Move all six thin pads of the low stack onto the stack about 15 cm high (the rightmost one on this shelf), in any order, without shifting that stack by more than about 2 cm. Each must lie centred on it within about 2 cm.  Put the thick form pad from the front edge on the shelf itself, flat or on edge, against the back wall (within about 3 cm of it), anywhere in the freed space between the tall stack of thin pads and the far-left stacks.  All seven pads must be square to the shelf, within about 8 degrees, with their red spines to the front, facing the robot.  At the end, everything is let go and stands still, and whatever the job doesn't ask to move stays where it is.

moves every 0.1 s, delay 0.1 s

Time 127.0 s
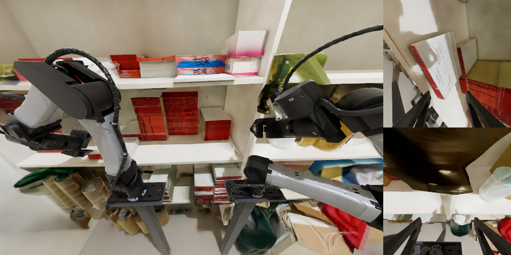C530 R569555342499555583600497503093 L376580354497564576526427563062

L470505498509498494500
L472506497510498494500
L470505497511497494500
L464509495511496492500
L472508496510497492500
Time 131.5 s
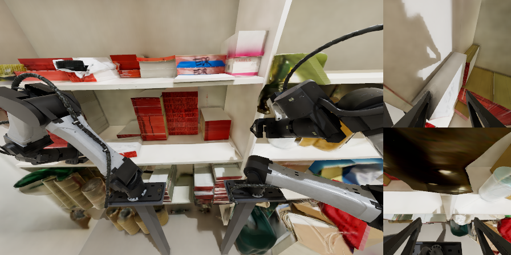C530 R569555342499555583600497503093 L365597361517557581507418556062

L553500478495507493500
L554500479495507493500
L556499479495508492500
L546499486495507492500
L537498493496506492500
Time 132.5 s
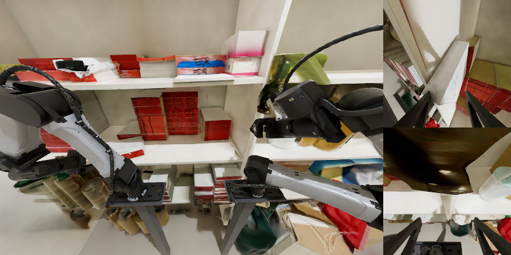C530 R569555342499555583600497503093 L376597349513553584504415553062

L486496487513483505500
L483502488513483507500
L483508488512483508500
L486511489511484508500
L487514489510485508500
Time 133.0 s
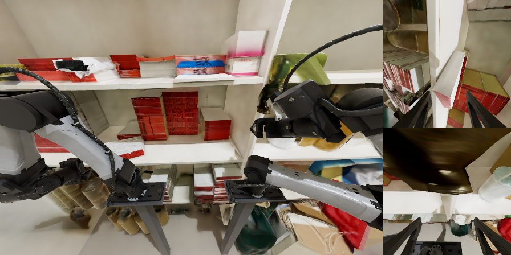C530 R569555342499555583600497503093 L373600342490538592492408537062

L492513490510486508500
L494511489510486508500
L498506489510488509500
L499501489510489509500
L502496491510491510500
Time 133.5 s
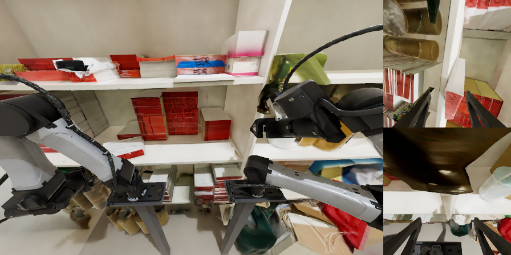C530 R569555342499555583600497503093 L374607337472526592486404523062

L506492493509493510500
L505491495507495510500
L503489496505497509500
L503490497503498508500
L504490498503498508500
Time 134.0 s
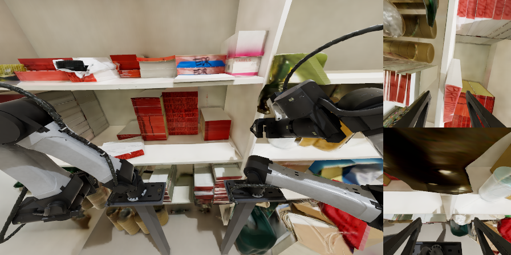C530 R569555342499555583600497503093 L377605335463515592489401512062

L507491499502498506500
L507492499502498506500
L505492498502499506500
L502493498501499506500
L501495499500500505500
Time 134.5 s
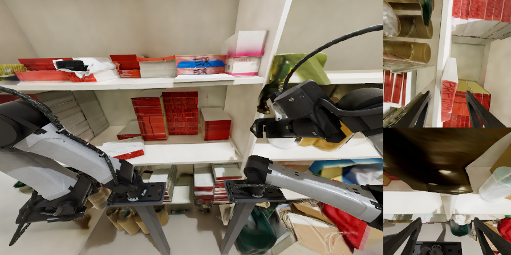C530 R569555342499555583600497503093 L380603334460510591491401507062

L501496501499500505500
L501497501499500504500
L502498501499500504500
L502498501499500503500
L501498501499500503500
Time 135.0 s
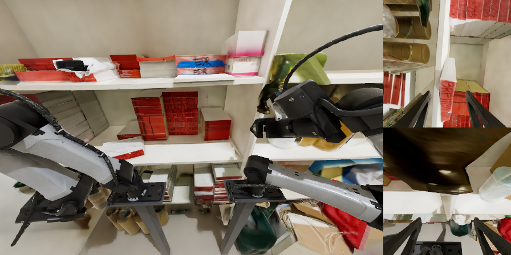C530 R569555342499555583600497503093 L380603334460509591493400507062

hold
hold
hold
hold
hold
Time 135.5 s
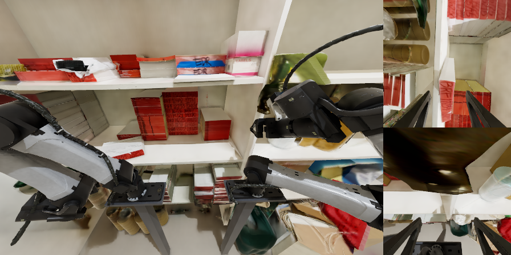C530 R569555342499555583600497503093 L380602334459509591496400508062

hold
L501501509500505499500
L502502518500509499500
L501502515500508500500
L501502515499508500500
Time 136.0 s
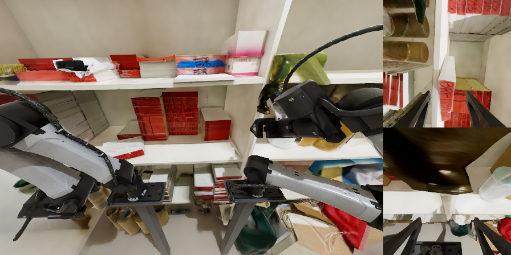C530 R569555342499555583600497503093 L380602339466509594496400508062

L500502513499507500500
L499501514499508500500
L499500511499506501500
L500500508500504501500
L500500508500504501500
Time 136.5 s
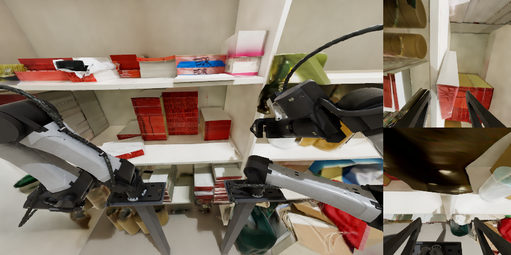C530 R569555342499555583600497503093 L381603343474509596495400509062

L499500509500504501500
L499500510500505501500
L497499509499505501500
L496499507499504502500
L497499504
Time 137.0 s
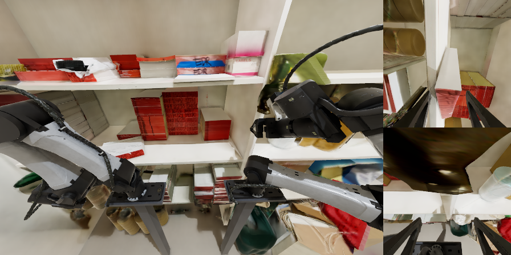C530 R569555342499555583600497503093 L381604347480509598496400509062

L499499502
hold
L498498500
L498498500
L498498500
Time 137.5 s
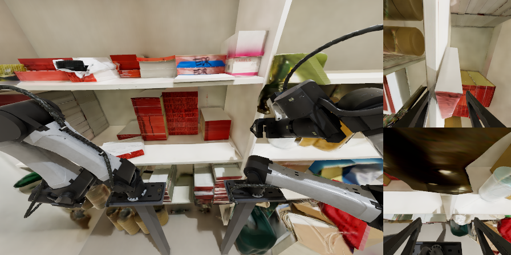C530 R569555342499555583600497503093 L381604347481510598495401509062

L497498500
L497498500
L498498500
hold
hold
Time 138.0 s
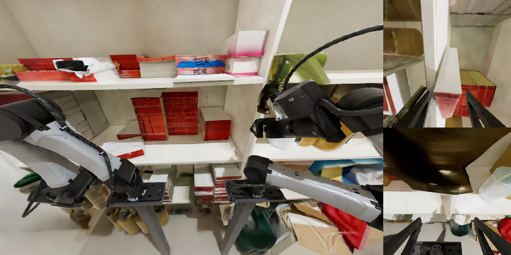C530 R569555342499555583600497503093 L381603347481510598497400509062

hold
hold
L500500500500500499495
L500500500500500499495
L500500500500500500491
L499500500500500500491
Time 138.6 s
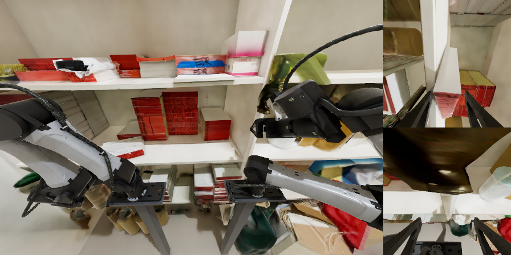C530 R569555342499555583600497503093 L381603347481510598497400509056

L499500500500500500491
L499500500500500500491
L500500500500500500491
L500501500500500500491
L500499500501500501491
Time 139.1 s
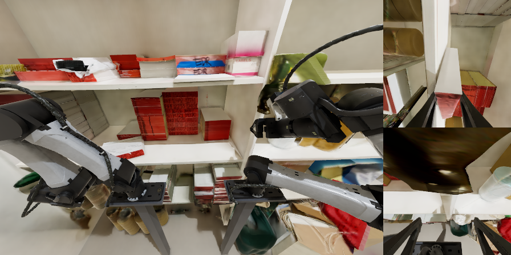C530 R569555342499555583600497503093 L381604347481511598496401510039

L500498500501500501491
L501497500502501501491
L501497500502501501495
L501497500502501501495
L501498501502501501495
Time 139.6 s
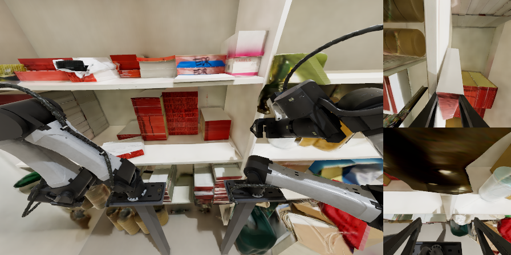C530 R569555342499555583600497503093 L380604347480512597496401511036

L501498501502501501506
L502497501
L501497500
L496497496501498500500
L490497492501496500500
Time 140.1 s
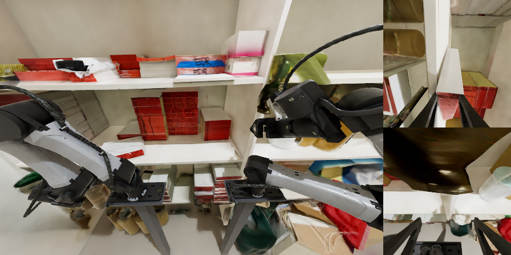C530 R569555342499555583600497503093 L380604347480511597497401511036

L484497488501494500500
L480498484501491500500
L474497483501491500500
L470497483500491500500
L464497484500492500500
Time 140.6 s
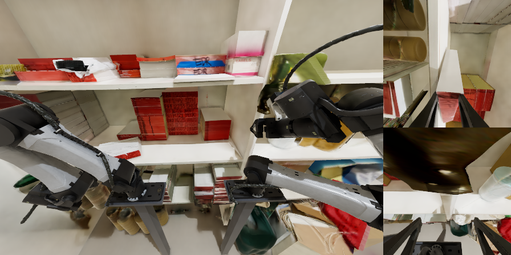C530 R569555342499555583600497503093 L375604344474509596497400508035

L459498484499493499500
L456499484499493499500
L454500484499493498500
L454503484499493496500
L454504484498493496500
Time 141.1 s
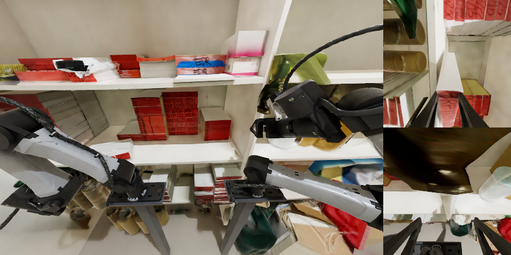C530 R569555342499555583600497503093 L362602340472507596499400507035

L455503484498493497500
L459504484497492497500
L464505485497492496500
L473505487497492496500
L475505488497492496500
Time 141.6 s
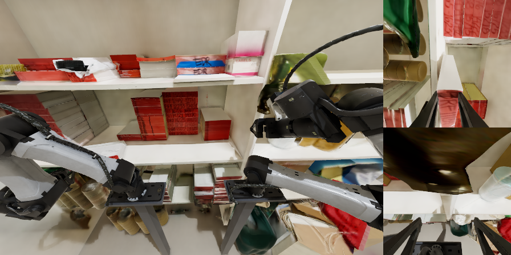C530 R569555342499555583600497503093 L350602338472506596499400506035

L476506488497492496500
L475506488497492497500
L475506488497492497500
L476506488497492497500
L476505487497491496500
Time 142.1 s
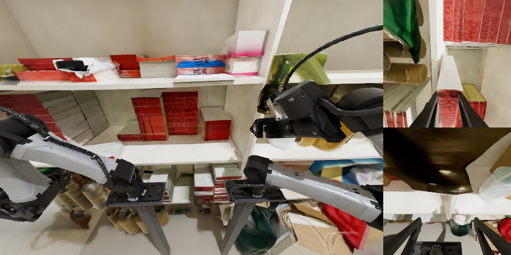C530 R569555342499555583600497503093 L347602337472506596499400506035

L475505487497491496500
L477505487496491496500
L479505488496491496500
L482505489496491496500
L484505489497491496500
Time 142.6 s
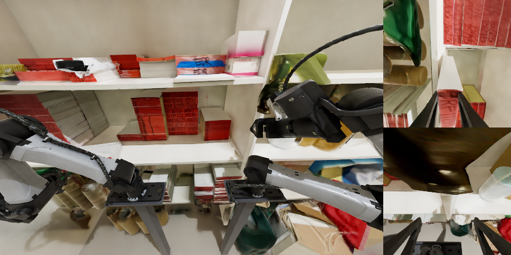C530 R569555342499555583600497503093 L345602336472506596499400506035

L484505489497491496500
L484505489497491496500
L485505490497491496500
L487505491497492497500
L491505495497494497500
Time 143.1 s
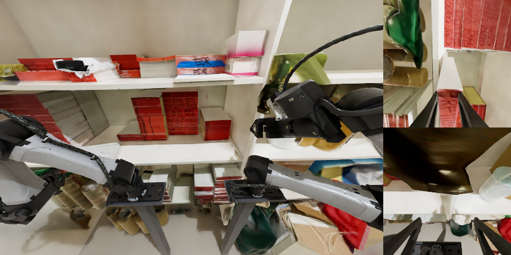C530 R569555342499555583600497503093 L342602334468507595498400507035

L494505497498496498500
L496504498499497498500
L498503499
L499503500
L500503500
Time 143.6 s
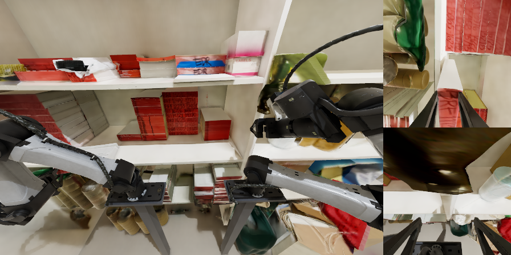C530 R569555342499555583600497503093 L341603334466509594497400508035

L501503500
L502502501
L502502501
L502502501
L502502501
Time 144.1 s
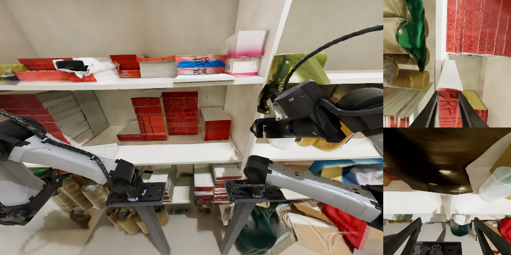C530 R569555342499555583600497503093 L340603333465509593497400508035

L502502501
L502502501
L502501501500501499531
L503501501500501499531
L503499501500502502517
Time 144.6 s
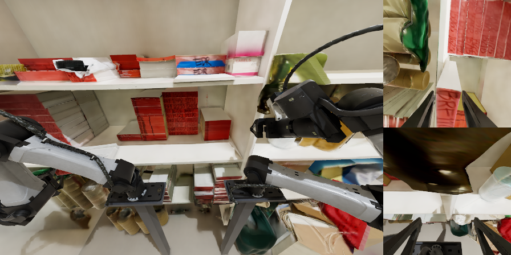C530 R569555342499555583600497503093 L340604333463510592491401508065

L503497503500503504500
L503496504499503505500
L503497504499503505500
L511497511500504504500
L519497518500505503500
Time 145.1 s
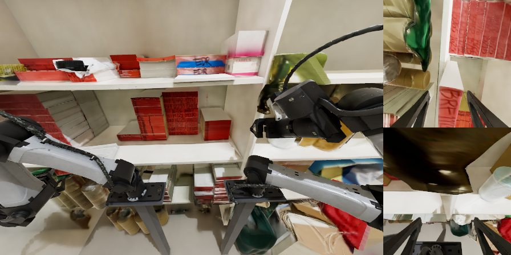C530 R569555342499555583600497503093 L340605332463511592492401508065

L527497522500506503500
L529494524500506503500
L526490521500506505500
L520487516500505506500
L516488513500504506500
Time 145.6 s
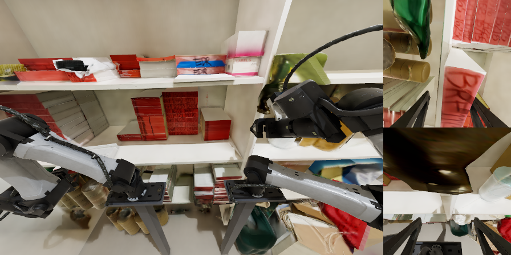C530 R569555342499555583600497503093 L352607341470511595491401509065

L510489509500503505500
L509490508500502505500
L508490507500502504500
L509490507500502504500
L508490507500502503500
